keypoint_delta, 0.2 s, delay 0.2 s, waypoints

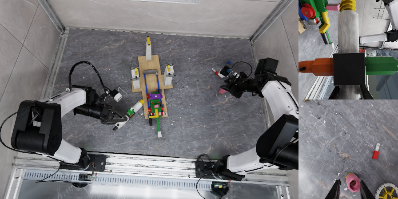R 375 729 343, -36 84 41, 56 -16 82, 32. L -96 695 162, 95 16 -25, 17 -99 0, 26. Camera 829, 1 94 34, 100 -1 0

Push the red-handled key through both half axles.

R519527545499493518505499502 L500502500498512500503485501
